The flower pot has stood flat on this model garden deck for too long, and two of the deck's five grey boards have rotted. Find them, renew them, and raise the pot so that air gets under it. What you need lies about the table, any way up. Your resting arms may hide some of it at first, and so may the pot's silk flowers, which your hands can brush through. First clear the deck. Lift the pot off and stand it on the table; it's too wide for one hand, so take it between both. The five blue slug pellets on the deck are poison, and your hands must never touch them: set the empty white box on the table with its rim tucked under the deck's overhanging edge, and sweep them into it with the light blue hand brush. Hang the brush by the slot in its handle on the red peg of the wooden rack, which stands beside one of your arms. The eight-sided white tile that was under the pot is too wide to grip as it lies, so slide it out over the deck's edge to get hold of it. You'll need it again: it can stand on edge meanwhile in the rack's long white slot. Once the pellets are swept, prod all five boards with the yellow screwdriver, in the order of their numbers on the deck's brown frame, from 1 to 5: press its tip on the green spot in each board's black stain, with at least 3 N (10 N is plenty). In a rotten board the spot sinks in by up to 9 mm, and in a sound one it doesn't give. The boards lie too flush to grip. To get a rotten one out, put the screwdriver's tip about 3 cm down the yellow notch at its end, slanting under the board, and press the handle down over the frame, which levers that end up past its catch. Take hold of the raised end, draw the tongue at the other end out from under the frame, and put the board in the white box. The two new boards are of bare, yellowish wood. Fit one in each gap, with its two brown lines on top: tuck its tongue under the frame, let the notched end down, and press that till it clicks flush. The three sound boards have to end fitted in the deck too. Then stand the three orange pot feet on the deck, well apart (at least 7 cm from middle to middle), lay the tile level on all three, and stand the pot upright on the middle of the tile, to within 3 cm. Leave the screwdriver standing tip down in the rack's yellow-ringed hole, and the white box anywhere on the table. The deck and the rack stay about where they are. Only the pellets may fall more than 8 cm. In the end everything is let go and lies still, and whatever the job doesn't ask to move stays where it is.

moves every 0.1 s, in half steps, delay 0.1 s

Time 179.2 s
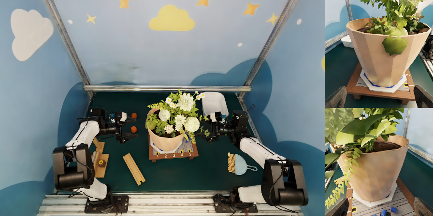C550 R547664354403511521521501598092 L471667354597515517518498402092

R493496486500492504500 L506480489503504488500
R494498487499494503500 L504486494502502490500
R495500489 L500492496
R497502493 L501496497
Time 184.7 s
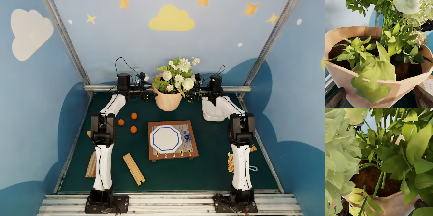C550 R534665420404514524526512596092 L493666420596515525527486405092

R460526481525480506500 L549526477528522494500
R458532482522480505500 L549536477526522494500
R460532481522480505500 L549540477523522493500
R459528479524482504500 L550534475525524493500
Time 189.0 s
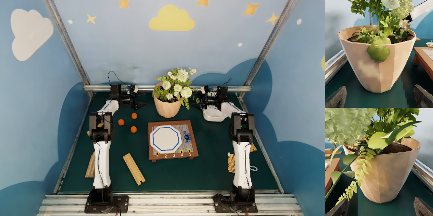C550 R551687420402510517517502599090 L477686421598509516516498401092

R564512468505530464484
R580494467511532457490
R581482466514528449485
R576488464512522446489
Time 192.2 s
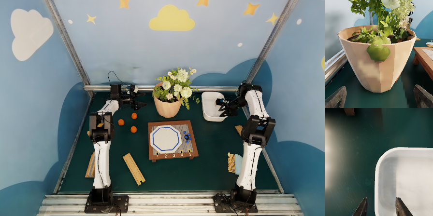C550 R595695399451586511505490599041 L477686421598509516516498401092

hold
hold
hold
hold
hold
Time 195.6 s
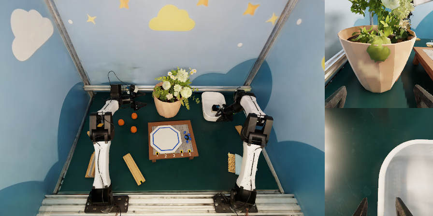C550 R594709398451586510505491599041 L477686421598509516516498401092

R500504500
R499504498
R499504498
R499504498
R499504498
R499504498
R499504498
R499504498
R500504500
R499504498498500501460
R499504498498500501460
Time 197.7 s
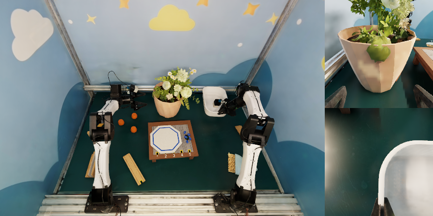C550 R594696401451586514505487599007 L477686421598509516516498401092

R497506484490500502494
R500510491494500501494
R500510496
R502508499
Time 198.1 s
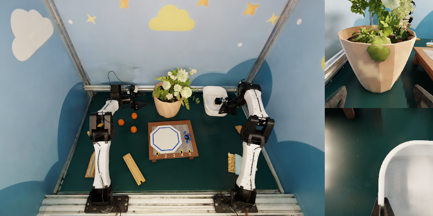C550 R593694399451586511505490599007 L477686421598509516516498401092

R502508499
R501506502
R501504502
hold
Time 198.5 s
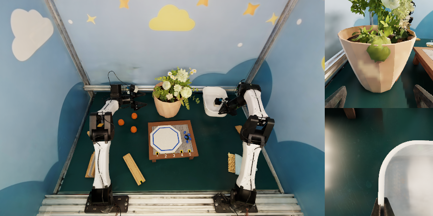C550 R593695398451586510505491599007 L477686421598509516516498401092

hold
R502498504
R502498504
hold
R501498502
R501498502
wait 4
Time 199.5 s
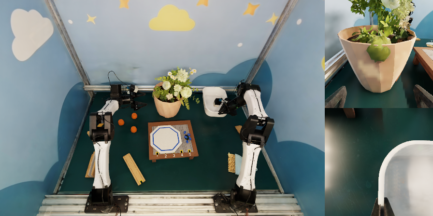C550 R593695399451586511505491599007 L477686421598509516516498401092

hold
R493494470
R484490441500496500494
R478478420502494499494
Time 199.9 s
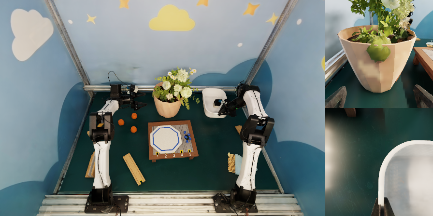C550 R593698395450586507505495600007 L477686421598509516516498401092

R484454457514494498494
R485450463521494497494
R483464455519492498494
R478478429513492499494
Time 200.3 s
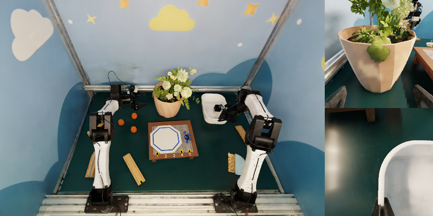C550 R590696384450586506504496600007 L477686421598509516516498401092

R482476453513492499494
R482476456514492498494
R482480451514492498494
R477488427511492499494
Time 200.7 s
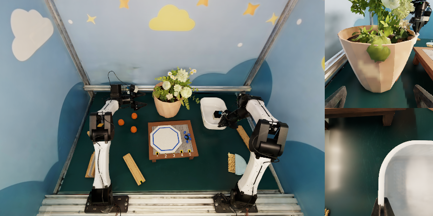C550 R587696375450586505502495600007 L477686421598509516516498401092

R483482449511492499494
R484484452513492499494
R483490449513492499494
R478498424508492498494
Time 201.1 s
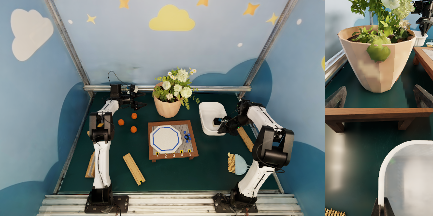C550 R584696362450586505500494600007 L477686421598509516516498401092

R484492446508492498494
R485492449511492499494
R485500445511492499494
R482508429506492499494
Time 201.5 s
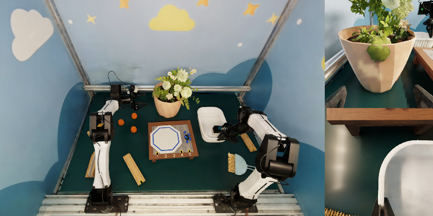C550 R581697351450586504497493600007 L477686421598509516516498401092

R484500448506494499494
R487498462508494498494
R489500467508494498494
R489504463506494499494
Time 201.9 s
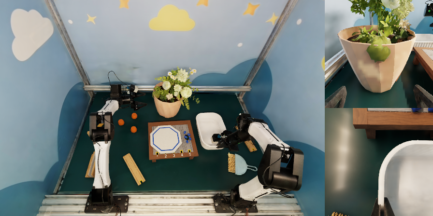C550 R579699342450586504495493600007 L477686421598509516516498401092

R491502467506494499494
R493500475506496499494
R495498480506496499494
R495496485504496500494
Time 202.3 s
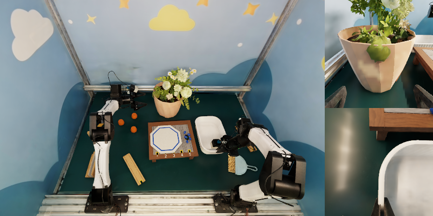C550 R578700336450586504494493600007 L477686421598509516516498401092

R495496485504496500494
R494498483504496500494
R493498481504496500494
R494496487504496500494
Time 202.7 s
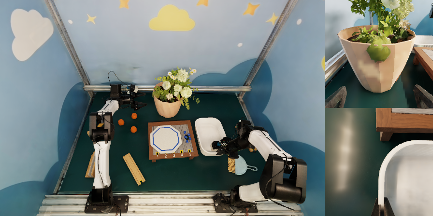C550 R577701334450586504494492600007 L477686421598509516516498401092

R497494495504496500494
R497494499504496500494
R497494499
R497494499
R497494499
R497494499
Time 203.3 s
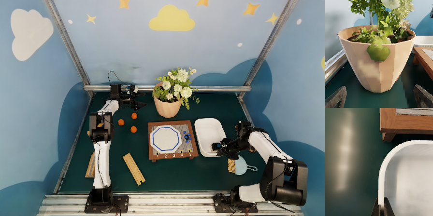C550 R577701333450586504493492599007 L477686421598509516516498401092

R499496498
hold
hold
hold
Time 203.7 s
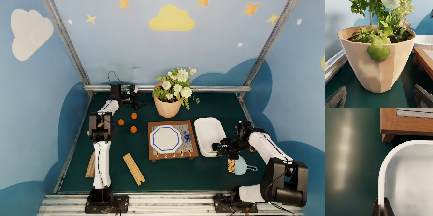C550 R577701333450586505492490599007 L477686421598509516516498401092

hold
R494514496
R491530495
R488544497
R486546504502500499494
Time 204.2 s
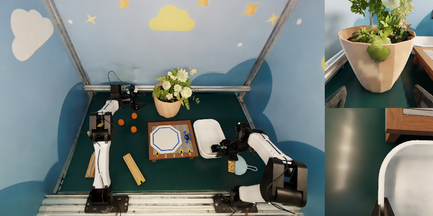C550 R576703331450586503491491599007 L477686421598509516516498401092

R493532512
R497518517
R492510515
R480508509
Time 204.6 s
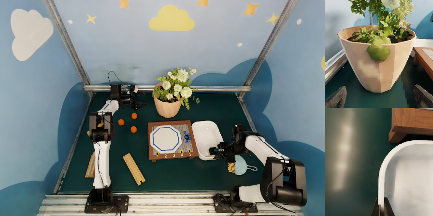C550 R574707331450586504489489599007 L477686421598509516516498401092

R470508503
R469506504
R479504503500508500494
R489504505500506500494
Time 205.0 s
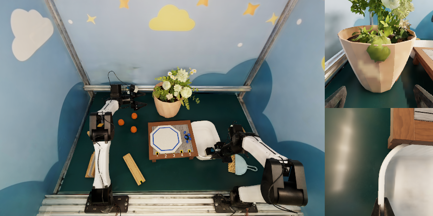C550 R570708331450587504490490599007 L477686421598509516516498401092

R494504505500504500524
R496504506500502500524
R498504505500502500517
R500504504
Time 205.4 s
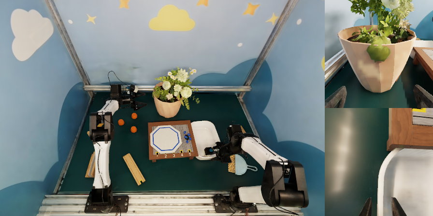C550 R569708331450587505490489599029 L477686421598509516516498401092

R499504503
R500504500
R499474498
R501444497
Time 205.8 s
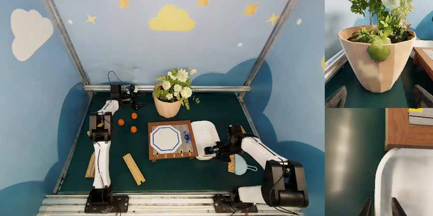C550 R569708332450586506491488599029 L477686421598509516516498401092

R499414498
R500394500
R500424491
R500460482491500500500
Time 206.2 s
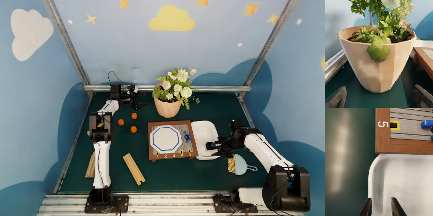C550 R569696334450586508492485599029 L477686421598509516516498401092

R501488478489500501500
R501490484493500499500
R501490493
R502490495
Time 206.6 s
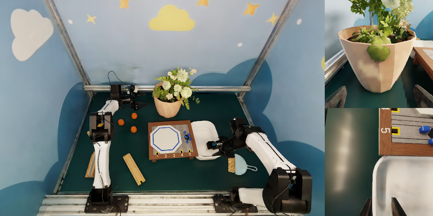C550 R569694332450586506492489599029 L477686421598509516516498401092

R502490499
R501492502
R501496502
hold
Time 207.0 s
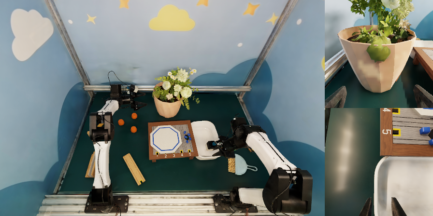C550 R569693331450587504492490599029 L477686421598509516516498401092

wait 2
R531502496498504492505
R562506491497510484505
R586510486494514478500
R569510488495510480500
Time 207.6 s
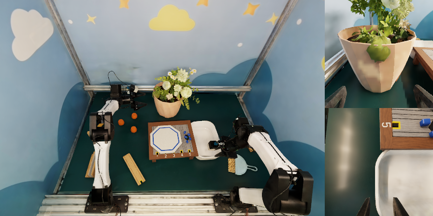C550 R574693331453588506496491600034 L477686421598509516516498401092

R569510483493508481500
R576512482494508478500
R592512479493512475500
R569510483493506479500
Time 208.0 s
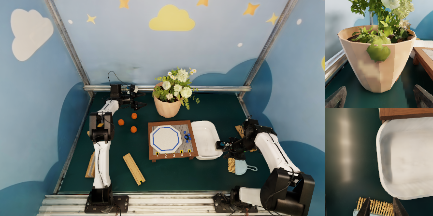C550 R585695330463592507504494600034 L477686421598509516516498401092

R569510483493506479509
R577512482492506477509
R592516479489512476500
R573514481489508481500
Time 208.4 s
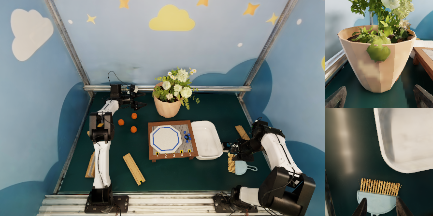C550 R595695328472596507509495599042 L477686421598509516516498401092

R571516482489506481500
R577516480488506479500
R592518479489510476500
R574516483491508480500
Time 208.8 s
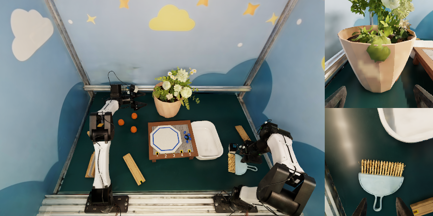C550 R606696326482598506517497599042 L477686421598509516516498401092

R572518489491506480500
R569518492493504481500
R570518494493506481500
R565518494494506483500
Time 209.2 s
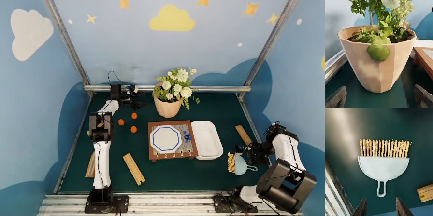C550 R618698323491600502524500597042 L477686421598509516516498401092

R554514497495502485500
R539520499497500488500
R527526501498500492500
R521530501497498495500
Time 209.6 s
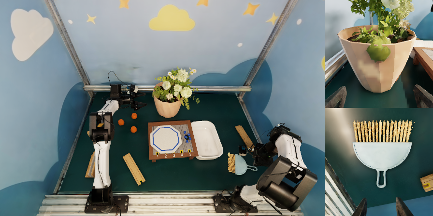C550 R624699322498600501527500596042 L477686421598509516516498401092

R514536496
R510538493
R509538491
R509536491
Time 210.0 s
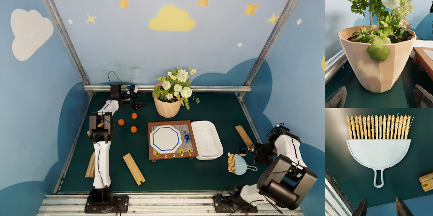C550 R625701323499600501527499596042 L477686421598509516516498401092

R509532491
R507526490
R506522493
R505522491
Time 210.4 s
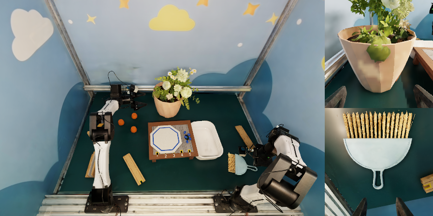C550 R626703323500600502527499596042 L477686421598509516516498401092

R504522489
R504522489
R502518490
R502510495
